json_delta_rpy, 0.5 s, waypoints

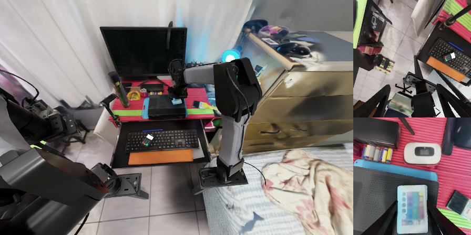R 446 -58 81, 45 8 -89, 17 -99 0, 56. L 119 350 207, 15 8 -98, 50 -87 0, 92. Camera -85 2 570, 60 -8 -79, -9 -100 4

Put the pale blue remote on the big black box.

{"right": {"position": {"x": 1.8, "y": 0.7, "z": 2.2}, "rotation": {"roll": 0.1, "pitch": -0.3, "yaw": 0.0}, "grip": 0.51}, "left": {"position": {"x": 0.1, "y": 0.0, "z": 0.1}, "rotation": {"roll": 0.0, "pitch": 0.0, "yaw": -0.1}}}
